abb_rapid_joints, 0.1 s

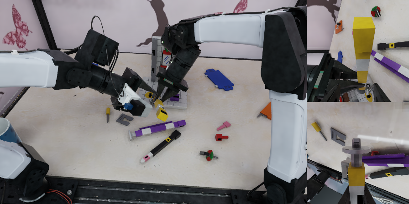R joints 36 115 95 -66 -31 41, 268 0 117, -26 45 -85, -12 -89 -43, 18. L joints -37 69 42 -13 32 97, 215 30 167, 20 -80 -56, -41 45 -79, 49. Camera -193 5 543, 72 2 -69, 5 -100 3
T_ROB_R: MoveAbsJ [36.2,114.8,94.8,-66.3,-31.0,40.5], vmax, fine, tool0;
T_ROB_R: g_MoveTo 17.7;
T_ROB_L: MoveAbsJ [-36.7,68.7,42.0,-13.5,31.7,96.7], vmax, fine, tool0;
T_ROB_L: g_MoveTo 49.1;

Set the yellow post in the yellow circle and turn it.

T_ROB_R: g_MoveTo 0.0;
T_ROB_L: MoveAbsJ [-39.5,74.3,41.2,-6.4,29.3,93.3], vmax, fine, tool0;
T_ROB_L: g_MoveTo 49.0;
